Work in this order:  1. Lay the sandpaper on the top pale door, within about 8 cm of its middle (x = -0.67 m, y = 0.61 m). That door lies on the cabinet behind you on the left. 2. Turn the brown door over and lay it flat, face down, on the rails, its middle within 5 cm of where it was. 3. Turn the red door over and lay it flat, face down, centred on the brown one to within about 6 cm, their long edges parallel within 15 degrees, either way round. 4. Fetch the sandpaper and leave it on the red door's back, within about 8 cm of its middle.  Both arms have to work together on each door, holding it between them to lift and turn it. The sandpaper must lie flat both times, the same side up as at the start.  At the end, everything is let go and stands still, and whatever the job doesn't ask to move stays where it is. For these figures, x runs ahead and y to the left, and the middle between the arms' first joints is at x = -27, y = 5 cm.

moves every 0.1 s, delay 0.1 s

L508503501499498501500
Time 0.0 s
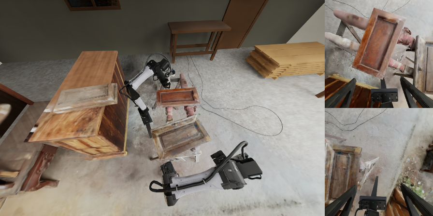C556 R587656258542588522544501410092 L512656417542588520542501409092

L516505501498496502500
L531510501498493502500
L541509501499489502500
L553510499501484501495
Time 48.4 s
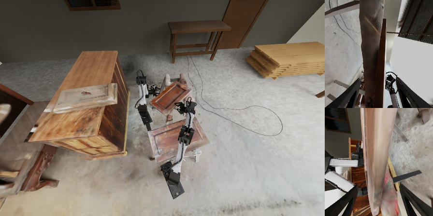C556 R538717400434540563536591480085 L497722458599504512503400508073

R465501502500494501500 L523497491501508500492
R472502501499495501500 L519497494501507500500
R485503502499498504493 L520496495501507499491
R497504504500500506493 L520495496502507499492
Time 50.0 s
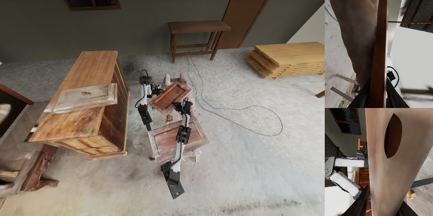C556 R529718408429525566522597487038 L509720453600503496503400505030

R500495495500498501482 L506497501498501500491
R500495496502498499482 L506498501496501500491
R501496496502498499491 L506498501496501500491
R501496496502498499491 L506498501495501501490
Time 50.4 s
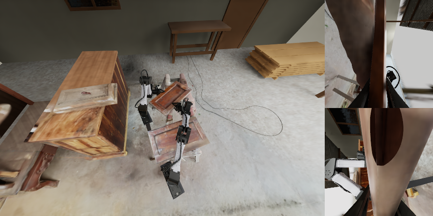C556 R529718407428524565519597485036 L509720453600503496503400502028

R500496496502498499491 L506498501495501501490
R500496496 L506497501497501500490
R500497496 L506498501496501500490
R500496496 L505499501495501500490
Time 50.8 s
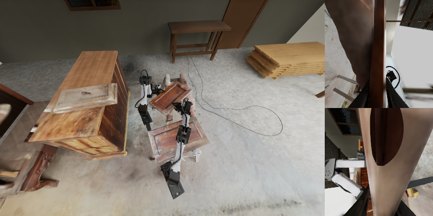C556 R529718407428524566519597485036 L510720453600503496503400502028

R498498497502497499490 L502500501496500500490
R497498497502497499490 L501500501496500500490
R497498497502497498490 L500501501496500501490
R496499498502497498490 L500501501497499501490
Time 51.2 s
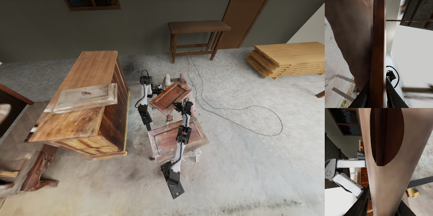C556 R530717407429524566518597485036 L511719453600503495503400503028

R496498498503497498490 L499500501
R496498498503497498490
R497498498503497498490
R497498498502497498490
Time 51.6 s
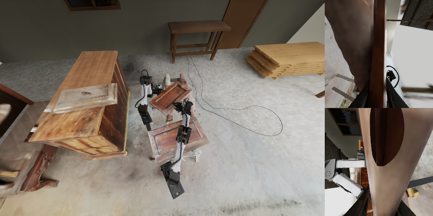C556 R530717407429524566518597484036 L511719453600503494503400503028

R498489498504497501490 L501491501498500500490
R499481498505497503490 L502483500
R503466495505497508490 L506465498499502499490
R506450493506497511490 L510449497500502498490
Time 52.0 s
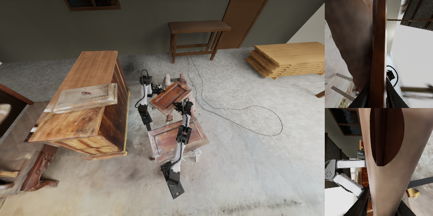C556 R531716407428522566516598485036 L511718452600503493503400505028

R513433489509497510490 L517431492504504497490
R519419486511498508490 L521417490509506495490
R524410480516499503490 L526402485518507492490
R527408474520499498490 L529396479522508490490
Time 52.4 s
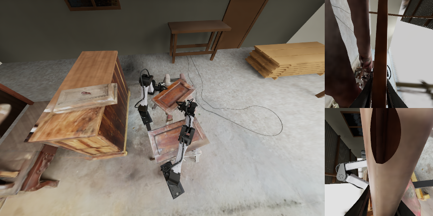C556 R539704403427509568506600492034 L519702448599501485502400509026

R529412465523499492490 L531393469528510487490
R528415460526498487490 L532392462533511484490
R526418455530499481490 L528394454537511480490
R524422452534499476490 L524395448542510476490
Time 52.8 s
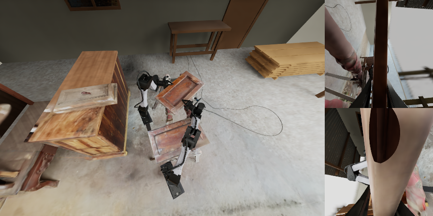C556 R551684393429500570510599511033 L532675437596495472493401492026

R520425449537500470490 L517399442545509472490
R517428448539502466490 L512401439547508468490
R513434448540503462490 L505409438548508465490
R511438450541504460490 L500414438549506462490
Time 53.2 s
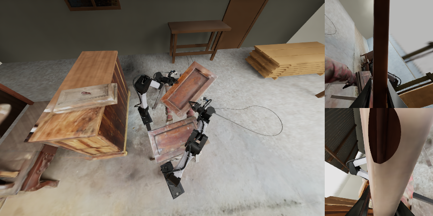C556 R562667374430496572535585539033 L541650416587489451467413462026

R507445453542505458490 L495424440548505459490
R505450455542505457490 L492430441548504456490
R503455458542506456490 L489440444546504455490
R503458460541508456490 L487446446544504453490
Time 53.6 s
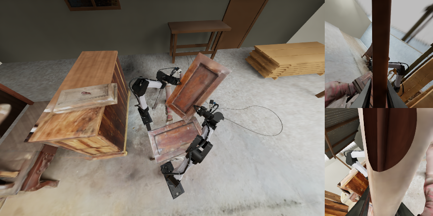C556 R567659361432496573559557557032 L543638398576487436442440444026

R504463463540510456490 L487456450542503451490
R504466464540511455490 L487462453540503449490
R505474467540512454490 L488473456538503447490
R507479469539514454482 L489481459536503446490
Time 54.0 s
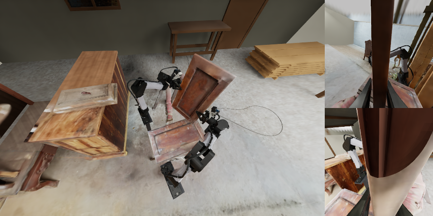C556 R569657346435498576575513565030 L541634380560491421421483442026

R510488470537515455491 L492495462533503445490
R511496469535516455491 L493507463531503443490
R512505469532516455491 L495523466527503444490
R512511470529517456490 L498532469524502444490
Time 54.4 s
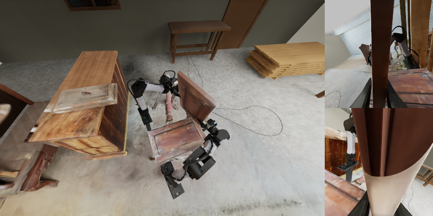C556 R570662334442498582576464553029 L539640366544496410415531457026

R510513471528517456490 L499539472522501445490
R509517471526516455490 L501545475520501445490
R507520472523516456490 L502551479518499446490
R504520473521515457490 L503554482517498447490
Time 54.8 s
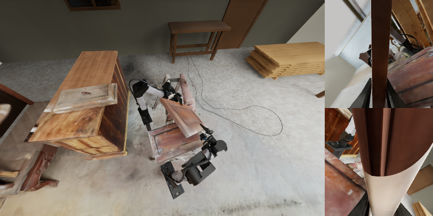C556 R570674322452499588562428533029 L536657353530498405430567476026

R500519475520514457508 L501553485516497448507
R498517476519513456500 L501552487515496447500
R496516477516512459500 L501549490513495450500
R494516479513512463500 L502547491512494453500
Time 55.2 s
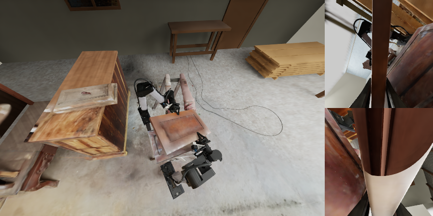C556 R567687311461499592535407514029 L531677344519499402456589491026

R492515481510510467500 L502542493511493459500
R492517482508510471500 L502539493511492463500
R493519485506509477500 L503536495510492467500
R495521487504508481500 L504534496510493470500
